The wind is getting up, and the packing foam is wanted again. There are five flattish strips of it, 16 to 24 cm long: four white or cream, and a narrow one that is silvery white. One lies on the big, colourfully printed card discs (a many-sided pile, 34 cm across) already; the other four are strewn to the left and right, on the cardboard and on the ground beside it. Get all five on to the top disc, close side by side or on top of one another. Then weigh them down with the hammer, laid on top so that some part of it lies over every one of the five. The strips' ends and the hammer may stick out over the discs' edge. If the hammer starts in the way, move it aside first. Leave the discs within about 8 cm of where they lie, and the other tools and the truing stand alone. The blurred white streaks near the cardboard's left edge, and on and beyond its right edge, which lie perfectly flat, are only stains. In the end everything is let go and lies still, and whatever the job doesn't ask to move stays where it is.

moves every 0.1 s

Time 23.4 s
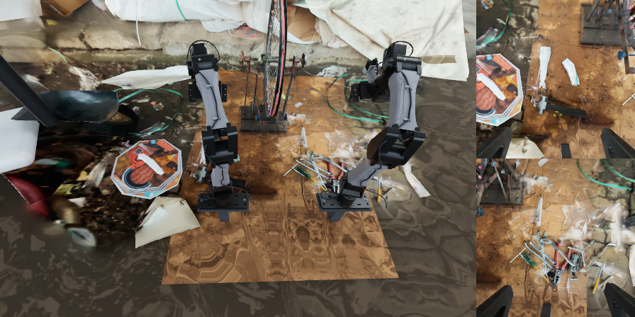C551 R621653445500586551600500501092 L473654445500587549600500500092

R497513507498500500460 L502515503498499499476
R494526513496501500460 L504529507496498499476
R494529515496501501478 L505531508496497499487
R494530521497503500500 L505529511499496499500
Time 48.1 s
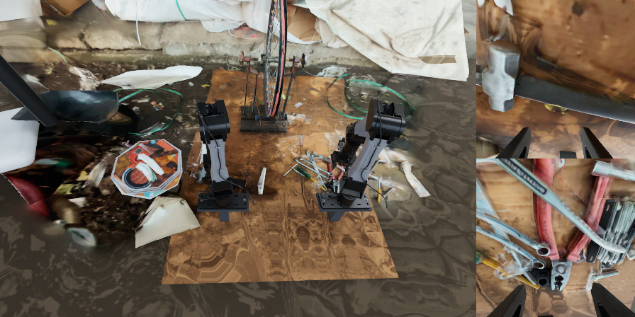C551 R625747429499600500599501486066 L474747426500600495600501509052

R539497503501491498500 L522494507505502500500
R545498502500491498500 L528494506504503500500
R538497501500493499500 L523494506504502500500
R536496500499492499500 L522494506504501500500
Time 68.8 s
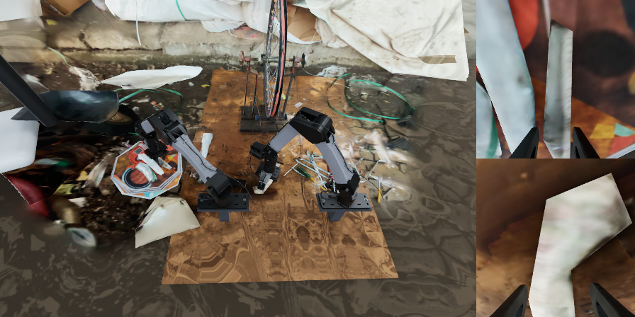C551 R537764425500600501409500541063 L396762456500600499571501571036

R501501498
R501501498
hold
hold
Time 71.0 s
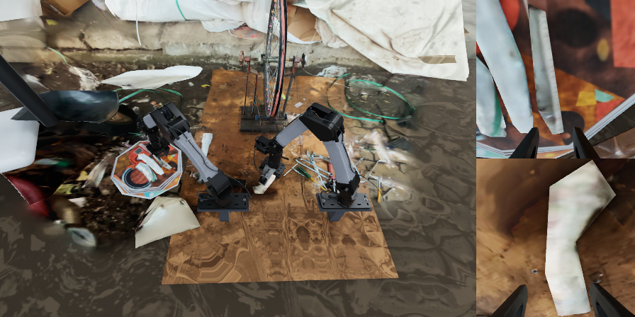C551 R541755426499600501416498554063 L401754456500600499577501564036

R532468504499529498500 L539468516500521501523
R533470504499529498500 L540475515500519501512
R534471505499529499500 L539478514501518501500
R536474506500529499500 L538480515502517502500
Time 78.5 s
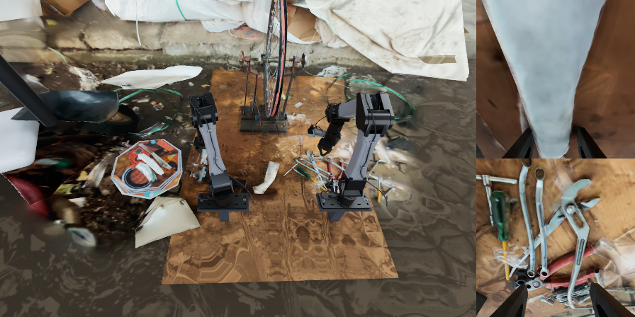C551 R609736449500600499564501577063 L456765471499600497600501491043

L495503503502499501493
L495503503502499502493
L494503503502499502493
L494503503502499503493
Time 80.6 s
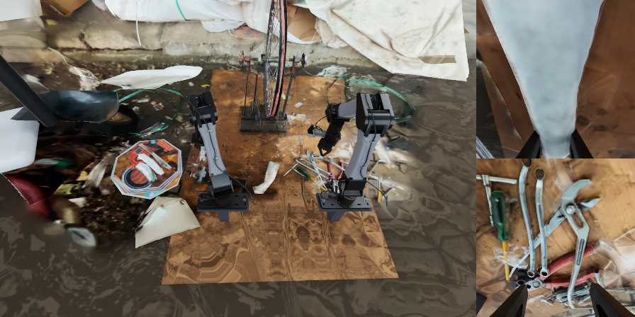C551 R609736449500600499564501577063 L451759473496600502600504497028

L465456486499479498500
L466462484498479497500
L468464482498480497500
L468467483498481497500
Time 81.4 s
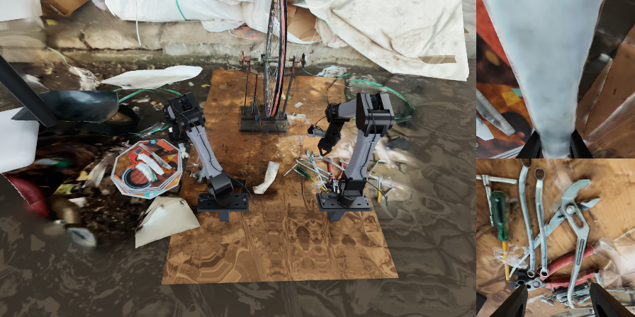C551 R609736449500600499564501577063 L425750470493600504594505532028

L474495477496482493500
L477503476495481492500
L479506476495480491500
L491502481495485492500
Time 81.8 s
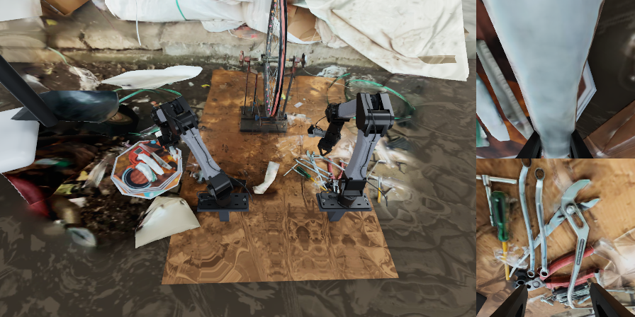C551 R609736449500600499564501577063 L411753466493600503586505551028

L494502483496486492500
L497503485496486492500
L495504486497486492500
L499502485497489492500
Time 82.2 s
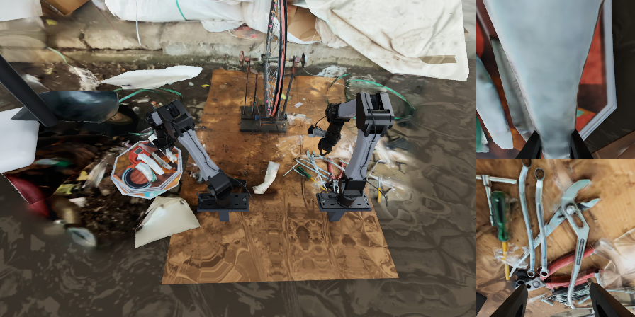C551 R609736449500600499564501577063 L405756465493600503579504561028

L505502486497492492500
L510502489497496493500
L512503492497497493500
L511501493497498494500
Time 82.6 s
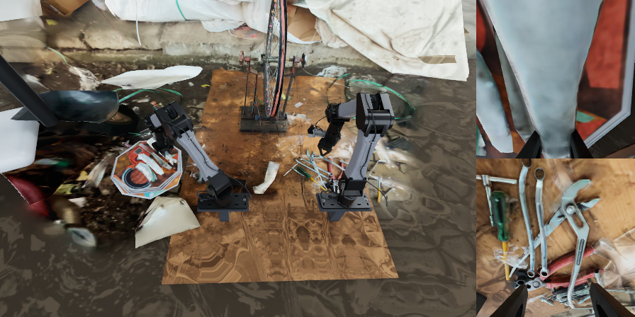C551 R609736449500600499564501577063 L404759463494600501577504564028

L511501494498498494500
L510501495499498494500
L509500496499498495500
L509501497499498495500
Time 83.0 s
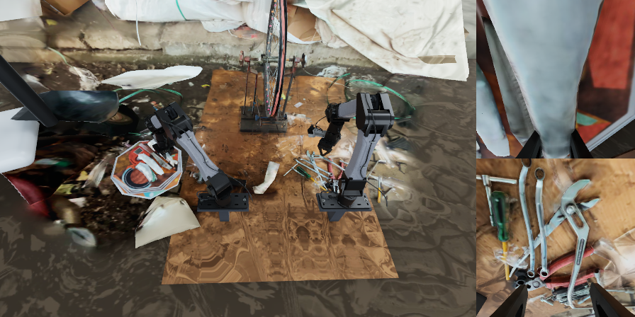C551 R609736449500600499564501577063 L405761462496600499577504564028

L508501497499499495500
L508499498500499495500
L507497499500499496500
L506494499501499496524
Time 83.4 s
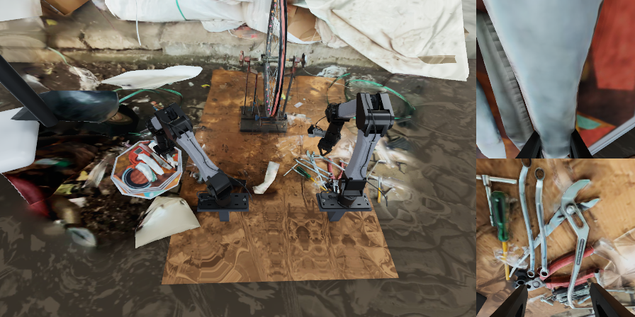C551 R609736449500600499564501577063 L406763462497600498577504564032

L506493499501499496524
L507493499500499496514
L507494498500499496500
L506493498500499497500
L505494498500499497500
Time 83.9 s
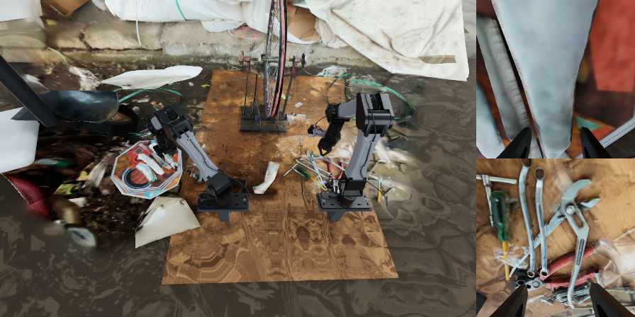C551 R609736449500600499564501577063 L406763462497600499577503564051

L505494498500499497500
L505494498
L503494498
L502494499
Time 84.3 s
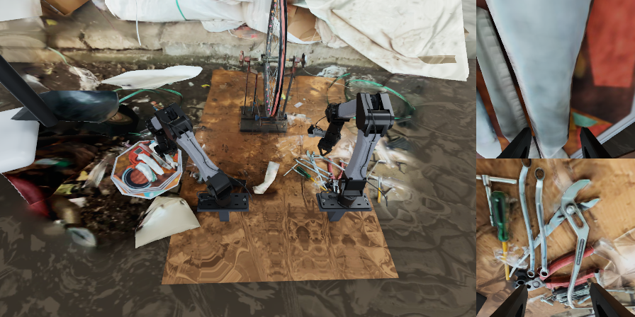C551 R609736449500600499564501577063 L407763462499600499576502565051

L500494500
L498494501
L497494501
L497494502
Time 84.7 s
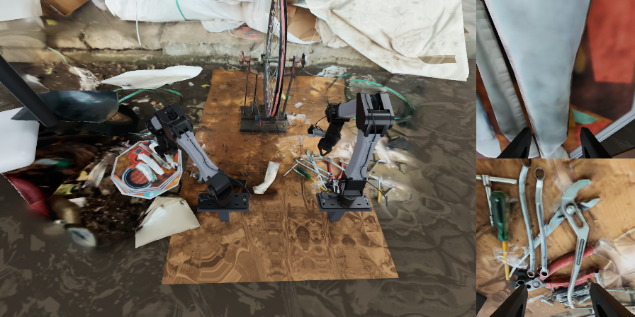C551 R609736449500600499564501577063 L408763461500600498576501565051

L497495502
L497495502
L498496502
L498498501
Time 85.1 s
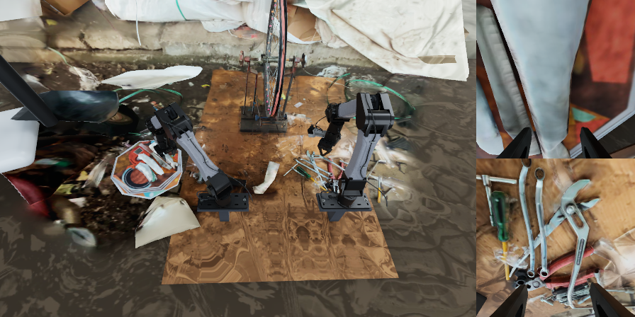C551 R609736449500600499564501577063 L407762462499600499576501565051

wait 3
L500498500
L500495500
L500488500
L500481500
L500476500500500500515
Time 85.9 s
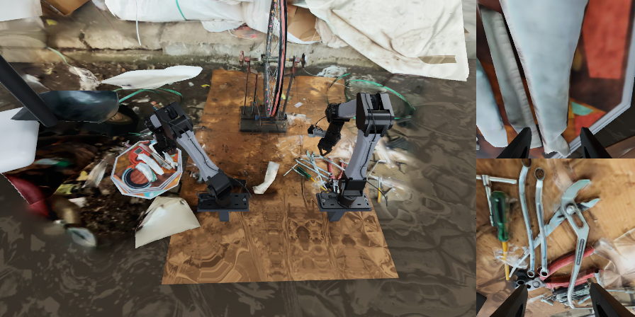C551 R609736449500600499564501577063 L407758462499600499576501565055

L500472500500500500515
L513474495499504500508
L526475491499509499500
L531483488498510499500
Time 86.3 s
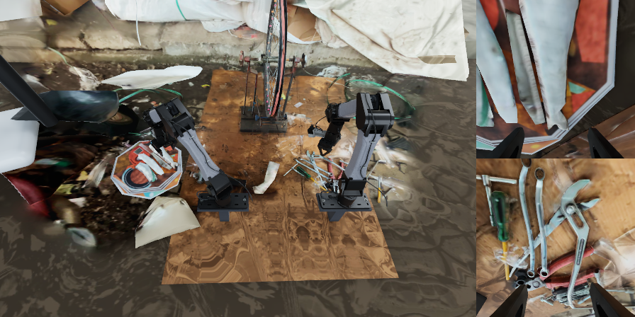C551 R609736449500600499564501577063 L408748460498600500577501564066

L538493487498512499500
L544500489498514499500
L549503489499516499500
L534502497501513501500
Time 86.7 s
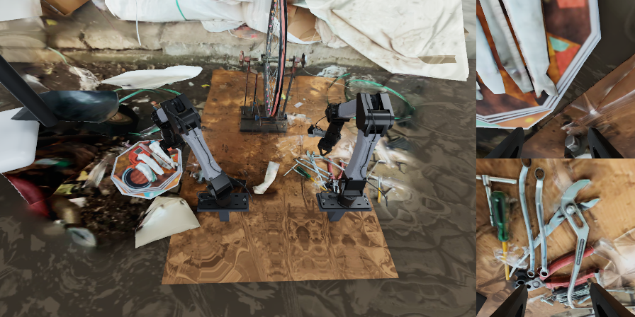C551 R609736449500600499564501577063 L422745453501600496583501556066

L530502500503513502500
L533504499503512502500
L542507494502514501500
L534506497502512501500
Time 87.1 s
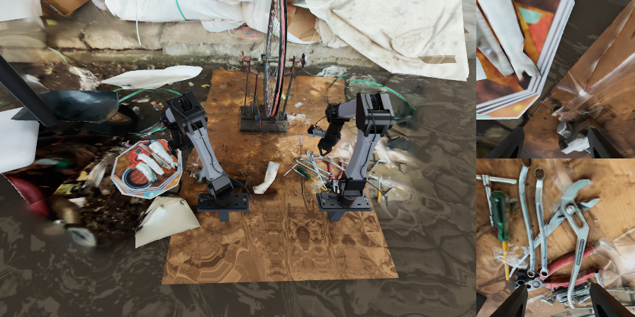C551 R609736449500600499564501577063 L433744449501600496588501548066

L532506498503512502500
L534506497504512502500
L542507493503514502500
L534506497503512501500
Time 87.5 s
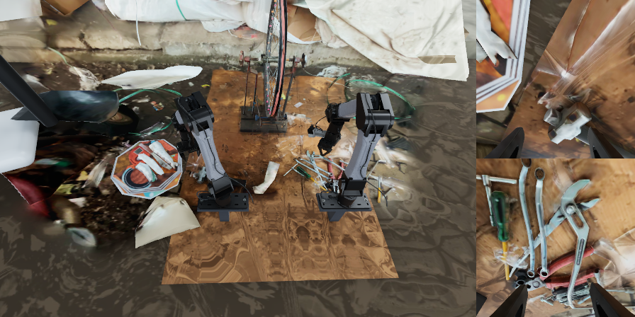C551 R609736449500600499564501577063 L444743446500600496592501540066

L532507498503512501500
L534507496503512501500
L542507492502514501500
L535507495502512501500
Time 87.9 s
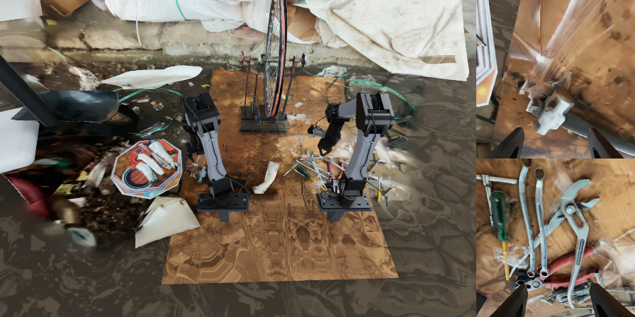C551 R609736449500600499564501577063 L453743443500600497595501531066

L534507496502511501500
L535507494502511501500
L542507491502512501500
L535506494502509501500
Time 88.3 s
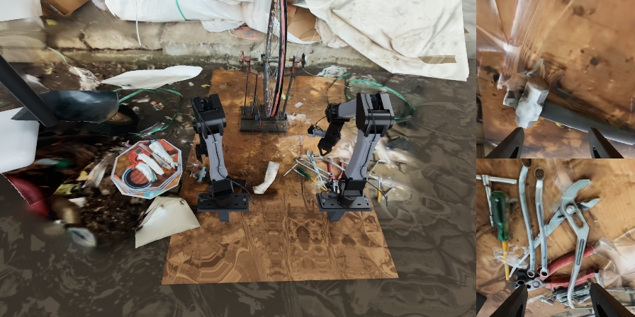C551 R609736449500600499564501577063 L466743440499600498598501517066

L533507494502508501500
L535507494502508500500
L536508492501508500500
L540507491501509500500
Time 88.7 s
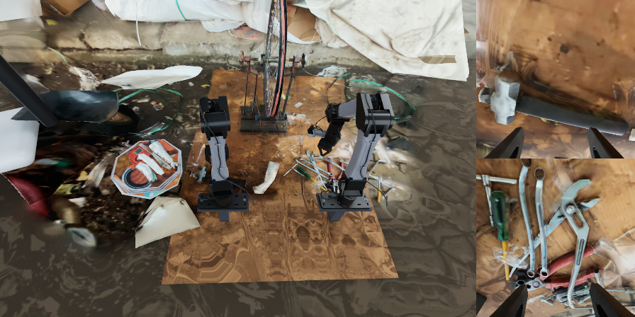C551 R609736449500600499564501577063 L477743438499600498600501508066

L541507491501508500500
L543507490501509500500
L544507490501509500500
L543507490501509500500
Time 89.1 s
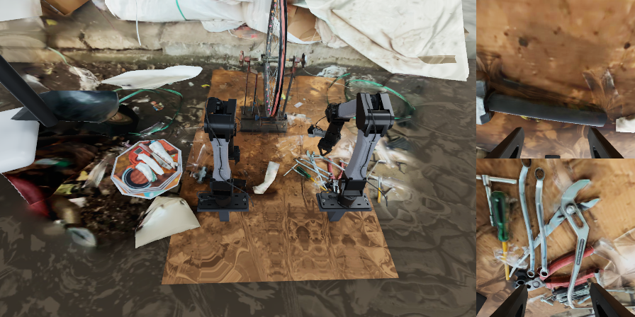C551 R609736449500600499564501577063 L489743435499600499600501497066

L543507489501508500500
L543507490501508500500
L543507489501508500500
L542507490501508500500
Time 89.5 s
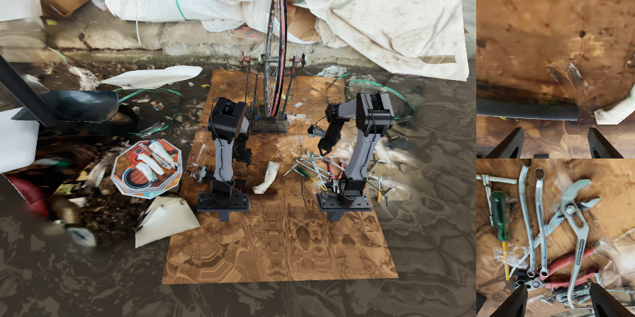C551 R609736449500600499564501577063 L504743432498600499599502484066

L542507491501508500500
L543508493501507500500
L544509495501507500500
L545514496500508500500
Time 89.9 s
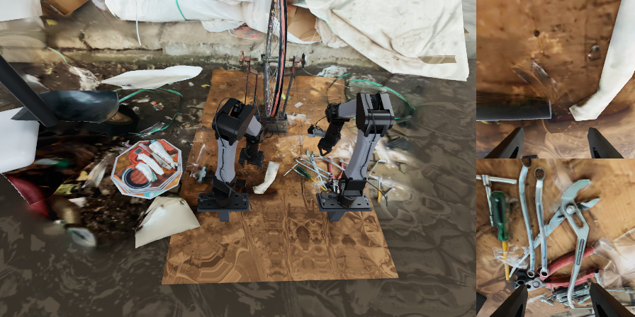C551 R609736449500600499564501577063 L518742429499600501596501474066

L543519493499508501500
L529518495499505501500
L526520496500505501500
L525521498501506500500
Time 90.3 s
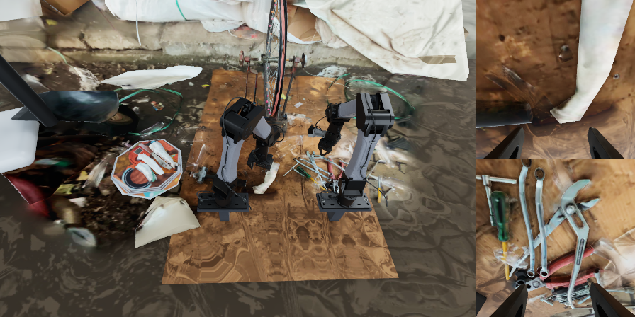C551 R609736449500600499564501577063 L527745427498600500594501467066

L527523498501507500500
L521519498501506500500
L517519500501504500500
L514519500501504500500
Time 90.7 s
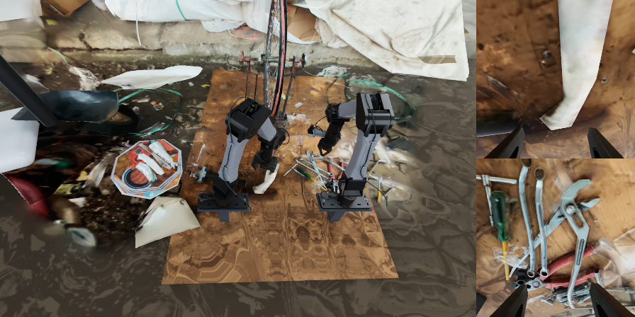C551 R609736449500600499564501577063 L532748426499600501593501462066

L515521499500505501500
L514521498500505501500
L513519499501504500500
L511519498501504500500
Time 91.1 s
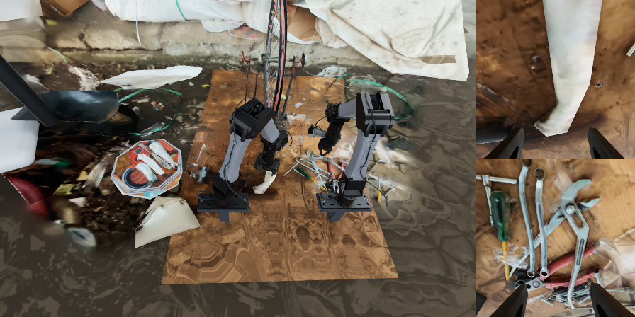C551 R609736449500600499564501577063 L535750426499600500591501459066

L511519498501504500500
L510520497500504501500
L509518498500504501500
L508515499501503501500
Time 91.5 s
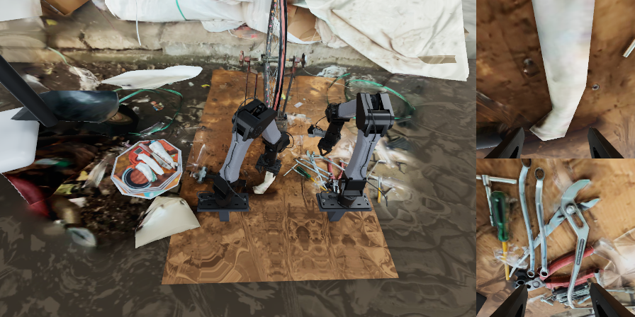C551 R609736449500600499564501577063 L536752425499600500591501458066

L506513499
L505513498
L504513499
L504513499
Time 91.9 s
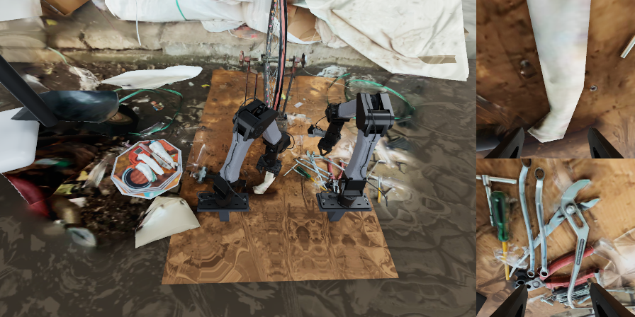C551 R609736449500600499564501577063 L537753425499600500590501457066

L503511499
L502506500
L501502501
hold
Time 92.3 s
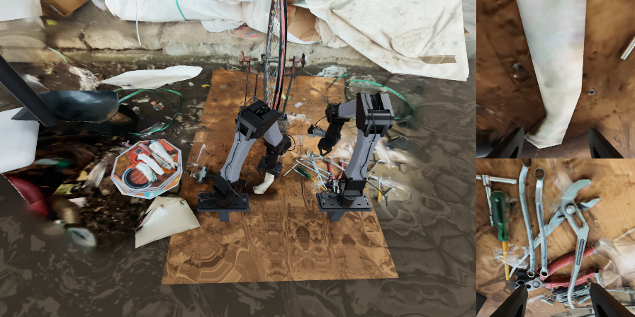C551 R609736449500600499564501577063 L538755425499600501590501456066

hold
L498501500
L498501500
hold
hold
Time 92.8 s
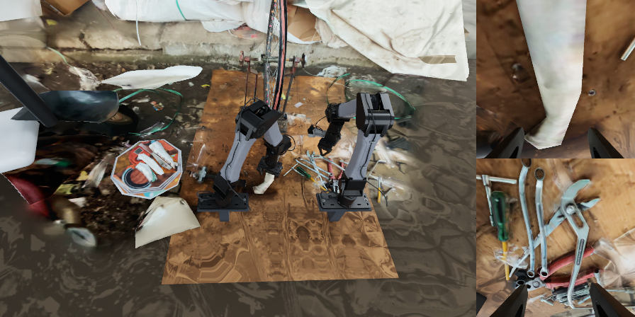C551 R609736449500600499564501577063 L538755425499600501590501456066

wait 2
L500508500
L501515499500501500500
L501517499
L503515499
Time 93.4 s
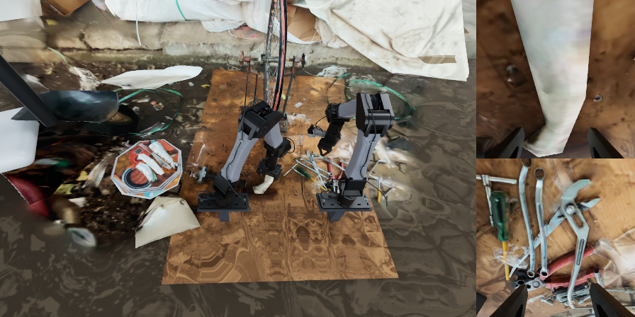C551 R609736449500600499564501577063 L538759424498600500589502455066

L504512500
L503511499
L501507499
L500507500
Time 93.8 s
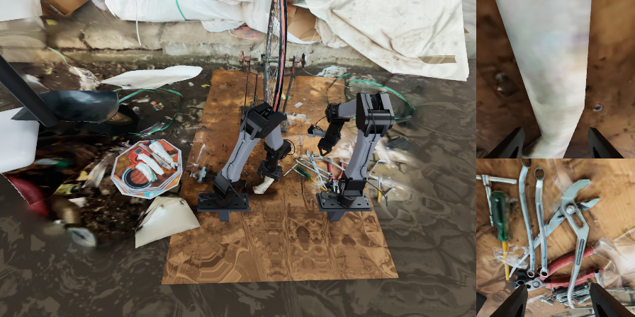C551 R609736449500600499564501577063 L539763425499600501589502455066

L500507499
L499508498
L498508498
L499507499
